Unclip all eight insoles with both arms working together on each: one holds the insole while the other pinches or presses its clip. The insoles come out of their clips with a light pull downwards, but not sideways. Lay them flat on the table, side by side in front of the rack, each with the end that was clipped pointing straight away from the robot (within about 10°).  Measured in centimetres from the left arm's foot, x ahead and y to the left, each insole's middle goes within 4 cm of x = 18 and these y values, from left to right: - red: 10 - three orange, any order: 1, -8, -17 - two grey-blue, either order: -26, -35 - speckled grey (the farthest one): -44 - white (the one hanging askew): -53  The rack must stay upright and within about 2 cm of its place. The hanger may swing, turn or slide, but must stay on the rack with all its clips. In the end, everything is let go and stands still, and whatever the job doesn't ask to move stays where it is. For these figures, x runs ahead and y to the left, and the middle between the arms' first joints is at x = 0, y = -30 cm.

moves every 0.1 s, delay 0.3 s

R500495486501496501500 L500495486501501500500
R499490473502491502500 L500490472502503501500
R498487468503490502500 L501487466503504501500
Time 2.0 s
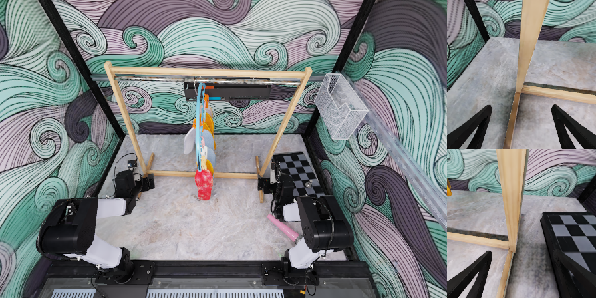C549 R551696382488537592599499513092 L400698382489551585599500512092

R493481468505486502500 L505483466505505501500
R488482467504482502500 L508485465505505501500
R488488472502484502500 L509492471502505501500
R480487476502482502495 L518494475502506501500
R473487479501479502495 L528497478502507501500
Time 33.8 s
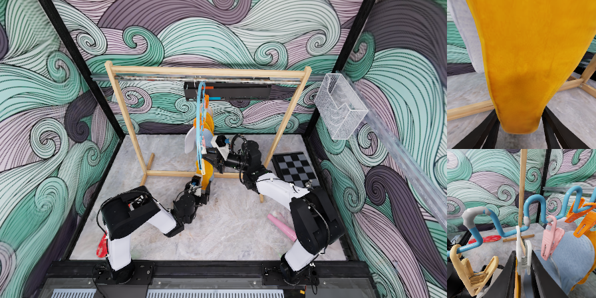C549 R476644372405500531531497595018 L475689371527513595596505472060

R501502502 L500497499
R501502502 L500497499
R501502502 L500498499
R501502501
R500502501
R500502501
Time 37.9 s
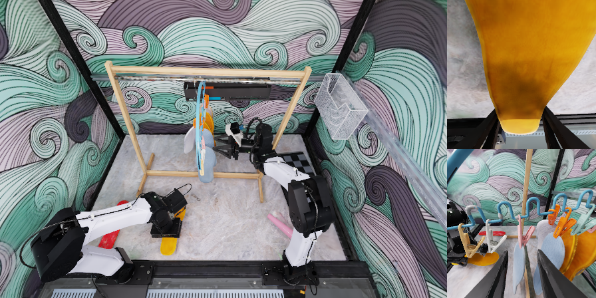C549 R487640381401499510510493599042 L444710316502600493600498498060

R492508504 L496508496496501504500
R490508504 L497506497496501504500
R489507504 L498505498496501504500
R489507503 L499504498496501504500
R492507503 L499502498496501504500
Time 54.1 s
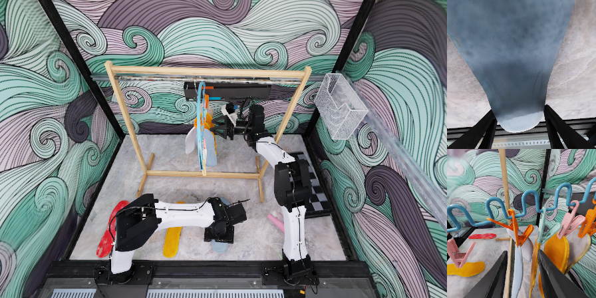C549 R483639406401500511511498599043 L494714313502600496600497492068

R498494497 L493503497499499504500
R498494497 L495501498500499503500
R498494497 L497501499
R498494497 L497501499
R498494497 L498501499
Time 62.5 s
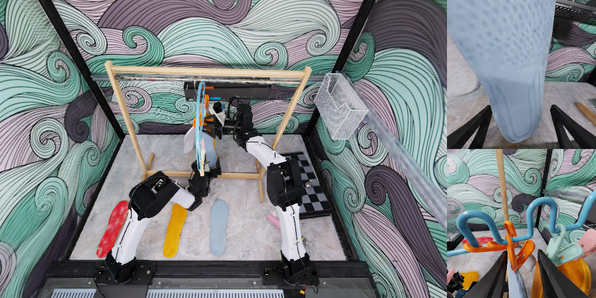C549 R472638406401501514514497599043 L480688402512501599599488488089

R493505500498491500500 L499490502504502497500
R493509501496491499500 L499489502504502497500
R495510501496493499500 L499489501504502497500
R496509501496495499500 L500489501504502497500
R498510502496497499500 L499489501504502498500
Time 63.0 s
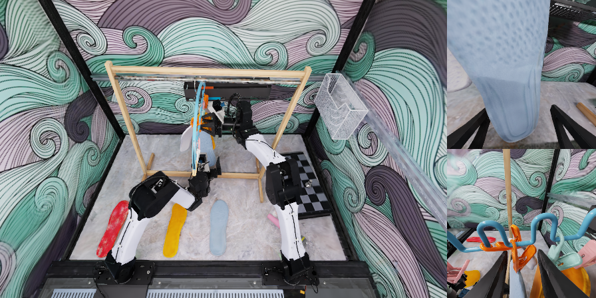C549 R471635405400499507507494600043 L480688402512501599599488488089

R498509503496498499500 L499489501504502497500
R498509503496498499500 L499489502504502497500
R497509503496499499500 L499489501504502498500
R497509504497499499500 L499489501504502498500
R498509504497499499500 L499490501504502498500
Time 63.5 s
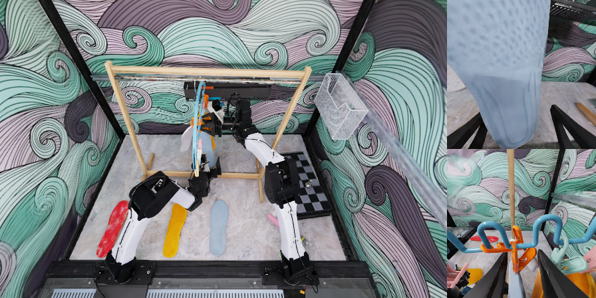C549 R470635405400500503503495600043 L480688402512501599599488488089

R498509504497499499500 L499490501504502497500
R498509504497499499500 L499490502504502497500
R498509504497499499500 L499490502504502497500
R498509504497499499500 L499489501504502498500
R498509504497499499500 L499489501504502498500
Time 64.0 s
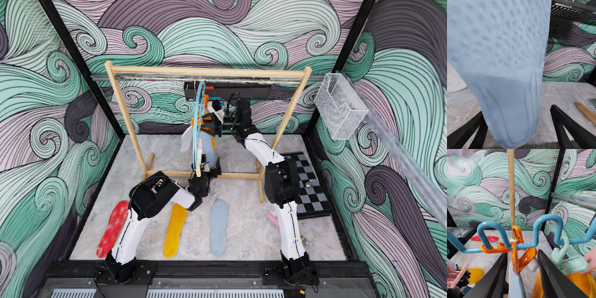C549 R470635405400500502502495600043 L480688402512501599599488488089

R498509504497499500500 L499490502504502498500
R498508504497499500500 L499490501504502497500
R498507503 L499489501504502497500
R499503502 L499489501504502497500
L500489501504502498500
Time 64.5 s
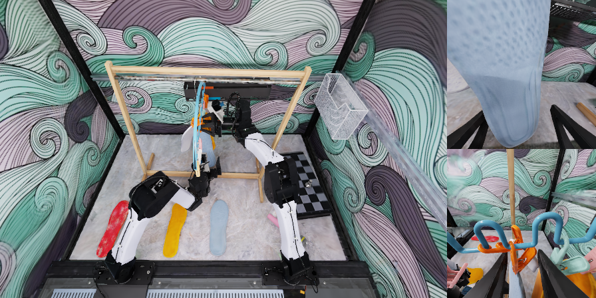C549 R470636405400500502502496600043 L480688402512501599599488488089

L499489502504502498500
L499489502504502497500
L499489501504502497500
R497501499499498500500 L499489501504502497500
R495502497499497500500 L499490501504502498500
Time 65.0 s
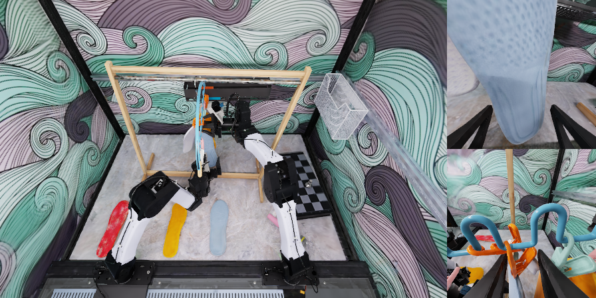C549 R470637405400500502502497600043 L480688402512501599599488488089

R494502496499496500500 L499489501504502498500
R494502496498497500500 L499489501504502497500
R495502496498497500500 L499489501504502497500
R496502496 L499490501504502497500
R497501497 L499489501504502498500
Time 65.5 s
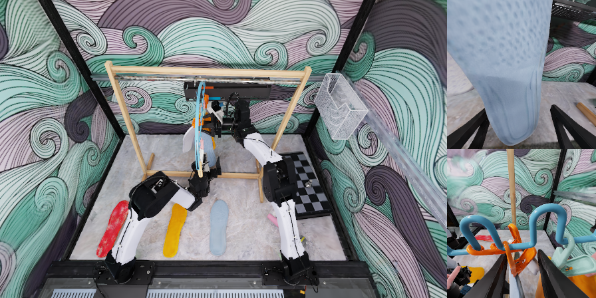C549 R469637405400500499499498600043 L480688402512501599599488488089

R497501498 L499489502504502498500
R497501498 L499489502504502497500
R497501498 L499489501504502497500
R497501498 L499489501504502497500
R497501498 L499489501504502498500
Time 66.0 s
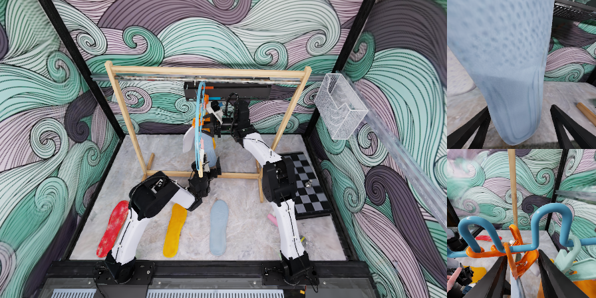C549 R469637405400500498498499600043 L480688402512501599599488488089

R497501498 L499489501504502497500
R497501498 L499489501504502497500
R498501499 L499489501504502497500
L499489501504502498500
L499489501504502498500
L500489501504502497500
L500490501504502497500
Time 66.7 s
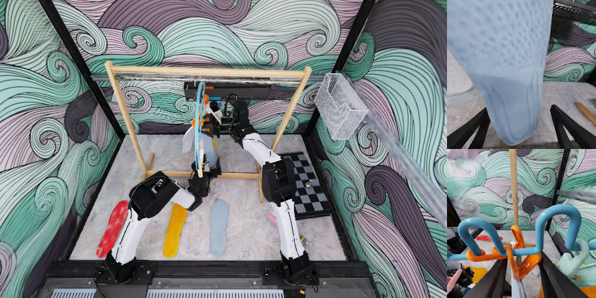C549 R468637404400500497497499600043 L480688402512501599599488488089

L499490501504502497500
L499489501504502498500
L499489501504502498500
L500489501504502497500
L500493501503501498495
L500496500502501499495
L500499500500500500492
L500499500500500500492
L500498500501500500492
L500496500502500499492
L500494500502500499492
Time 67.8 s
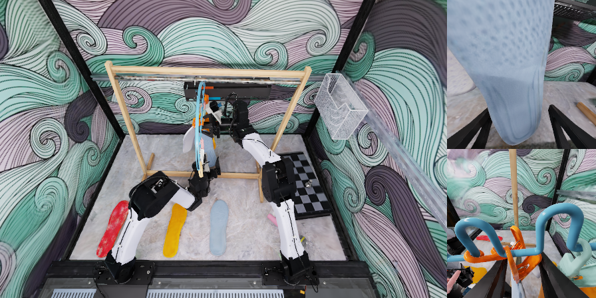C549 R468638404400500497497499600043 L480688403512502599599488488081

L500494500502500499492
L501494500502500499492
L501494500502500499492
L500493500502500499492
L500493500503500498492
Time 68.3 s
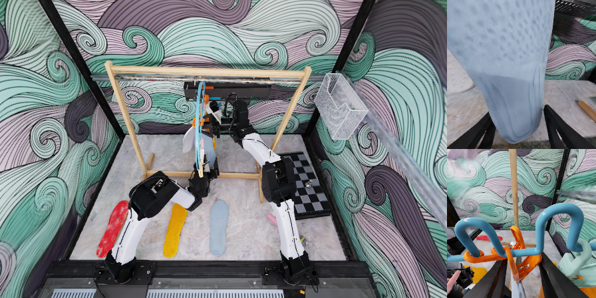C549 R468638404400500497497499600043 L480689403512503599599489489065

L500493500503500498492
L500493500503500498492
L500493500503500498492
L500493500503500498492
L500493500503500498492
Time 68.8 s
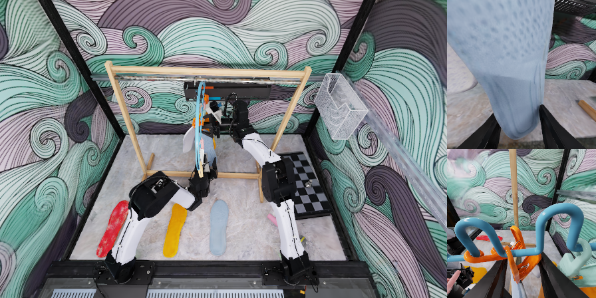C549 R468638404400500497497499600043 L480689403511503599599489489052

L500493500503500498492
L500494500502501499492
L500496500501501499492
L501498500501501500492
L501498500500501500492
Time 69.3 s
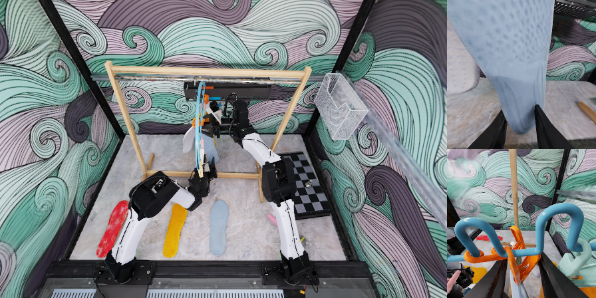C549 R468638404400500497497499600043 L480688403511502599599488489038

L501498500500501500492
L501499500500501500492
L501499500500501500492
L501499500500501500492
L501499500500501500492
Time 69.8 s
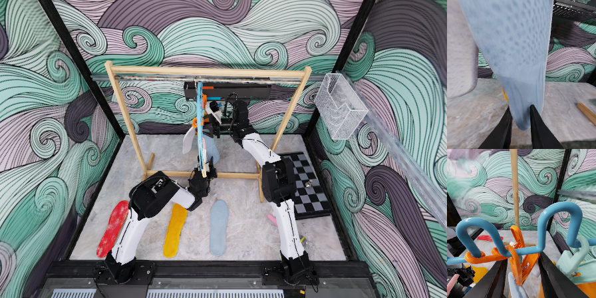C549 R468638404400500496496499600043 L480688403511501599599488489024

L501499500500501500493
L501499500500501500494
L501499500500500500495
L500499500500500500495
hold
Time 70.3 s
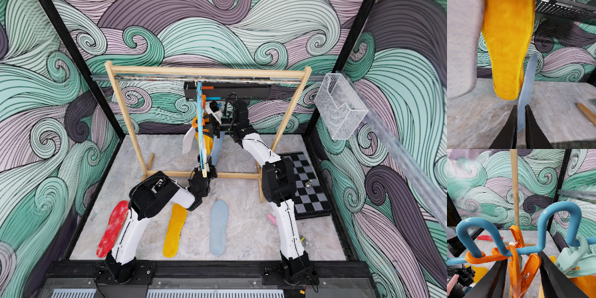C549 R468638404400500496496499600043 L480688403511501599599488489009

hold
hold
hold
R500500501500501500492
R500500500500501500492
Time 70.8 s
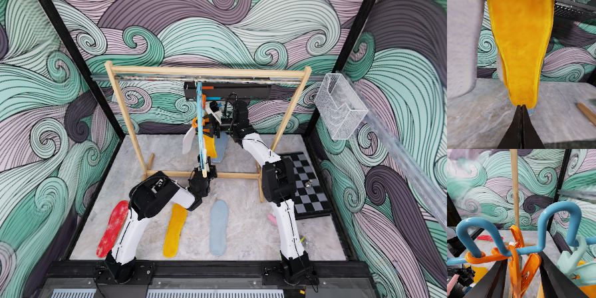C549 R468638404400500496496499600043 L480688403511501599599488489000

R500500501500501500484
R500501500500500500484
R500501501500501500484
R500502500500500500484
R500502500500500499486
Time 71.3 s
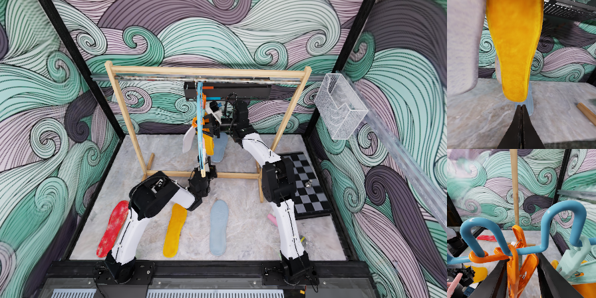C549 R468638404400500496496499600031 L480688403511501599599488489000

R500502500500500499489
R500502500500500499492
R500502500500500500492
R500502500
R500502500
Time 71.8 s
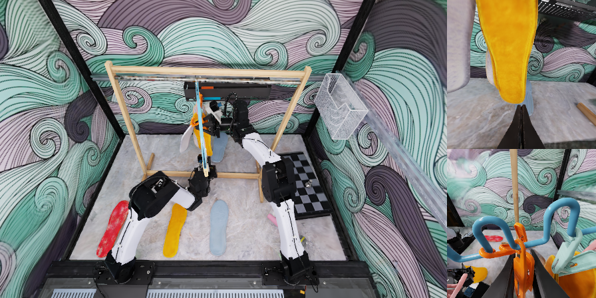C549 R468637404400500496496499600020 L480688403511501599599488489000

R500502500
R500502500
R500502500
R500502500
R500503500
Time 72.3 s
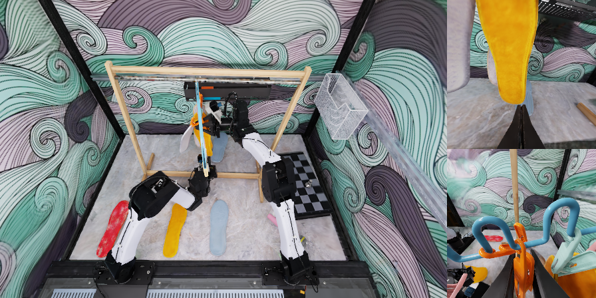C549 R468637404400500496496499600020 L480688403511501599599488489000

R500502500
R500502500
R500503500
R500502500
R501498499500500500514
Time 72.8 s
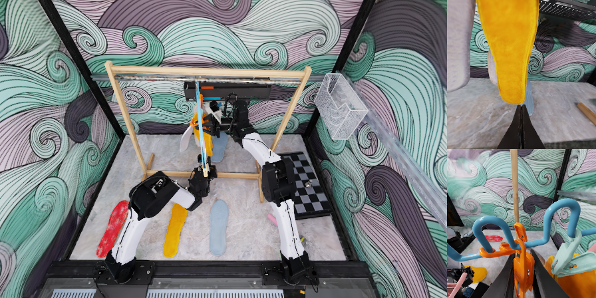C549 R468637404400500496496498600020 L480688403511501599599488489000

R501494497501500500514
R502489495502500500516
R502484493503500501507
R503481493503500501507
R503478491504500501500
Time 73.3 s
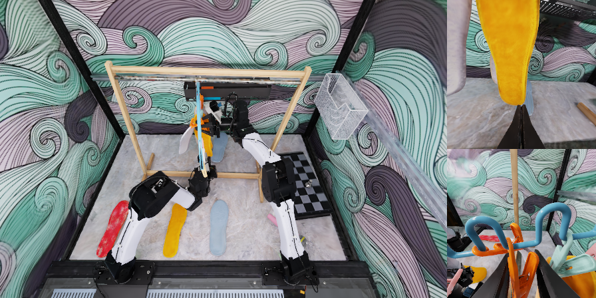C549 R468637404400500496496498600034 L480688403511501599599488489000

R510478491504500501500
R517477492504500501500
R524477491503500501500
R530475491504499501500
R534476490504499501500 L496497485501500500508
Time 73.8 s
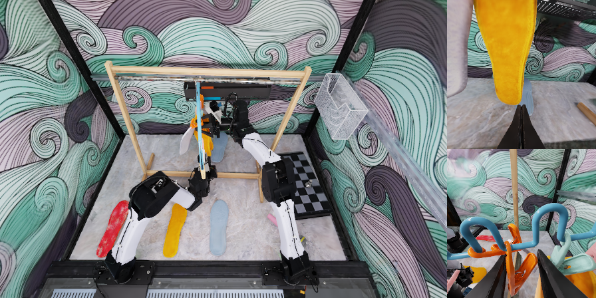C549 R468637404400500497497499600042 L480688403511501599599488489000

R534477488505498501500 L492496471501500499508
R526479486504497501500 L492495469501500499507
R519482483504501501500 L488489467503502500508
R514486480503504502500 L484486466504503501508
R511486480503505502500 L481488469504503502500
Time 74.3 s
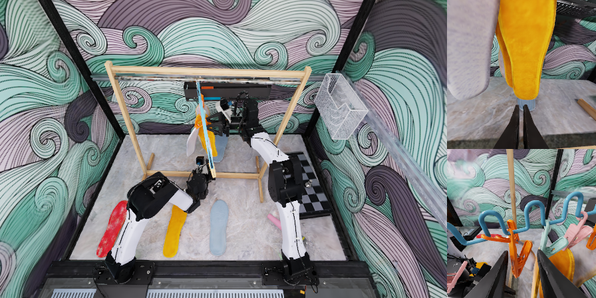C549 R479636406400500500500499600042 L478689399512503599599489489005

R508483482504508502500 L480486470504506505509
R505483483505512503500 L477486471504509508509
R505487483503514503500 L475487469504511510500
R506488483504515503500 L473483471505513511508
R504489483504515503500 L474482472506514512508
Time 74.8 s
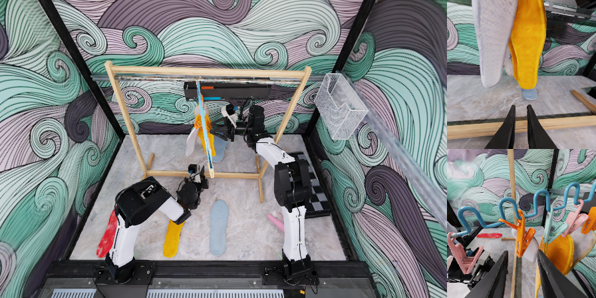C549 R484639401400500506506501600042 L471686386515503599599493485019

R504489484504514503500 L479483474505514512505
R507493483504514503500 L484478475507516513507
R510496481504515503500 L486476475507518515507
R510495483504512503500 L491484479505516514500
R512497482505512503500 L494484479505517515507
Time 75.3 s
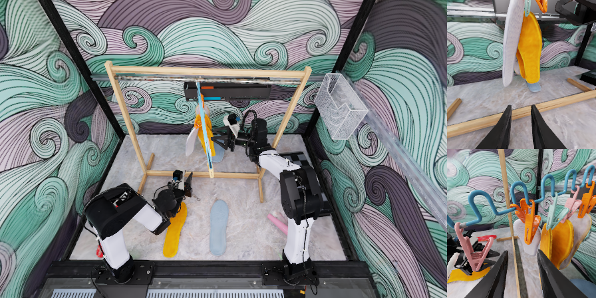C549 R486643396403499524524503597042 L458680375527502596596506473030

R514499480506512504500 L497486480505520517506
R513499481505510503500 L497493482503517515500
R513499480506509503500 L499492482503517515507
R514496481507509503500 L502499482501518516507
R514499479506508503500 L499498483500516515500
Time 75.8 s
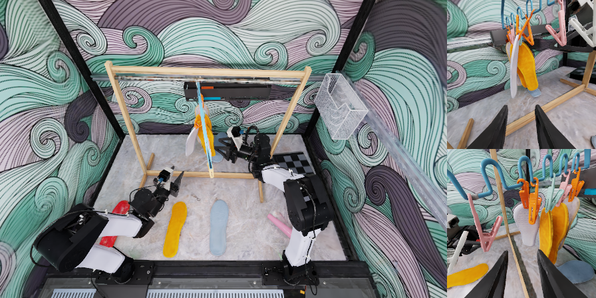C549 R491652389408500539539505592042 L450664369542493591589522460040

R510493485506506503500 L503503487499513512500
R508490488507505503500 L506504489498513510506
R507490488506504503500 L505504492499511509506
R507492487505504502500 L501497493501510508500
R506491488505503502500 L502493493502509506500
